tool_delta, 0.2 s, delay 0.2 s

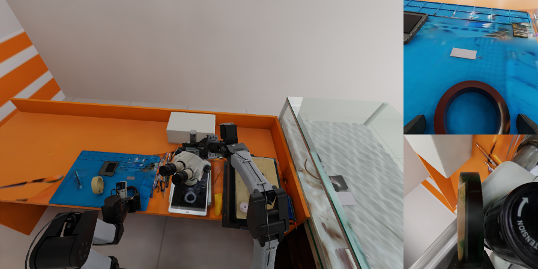R 5 660 543, -72 51 47, 0 67 -74, 19. L -323 851 382, -8 52 85, 99 -2 10, 91. Camera 875, 2 73 68, 100 -3 0

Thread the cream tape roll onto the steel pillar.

R495500491510500490485 L573500434499503505501
